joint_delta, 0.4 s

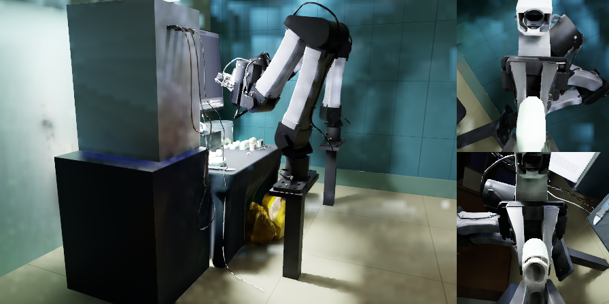R joints 36 85 49 17 -64 47, 210 36 228, -19 97 -14, 44 -4 -90, 15. L joints -21 71 17 64 61 -75, 207 73 226, 12 -99 7, -42 1 91, 20. Camera -209 1203 270, 40 -89 -21, -91 -41 0

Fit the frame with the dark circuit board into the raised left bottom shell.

R496502501501499500511 L508502499506506498489
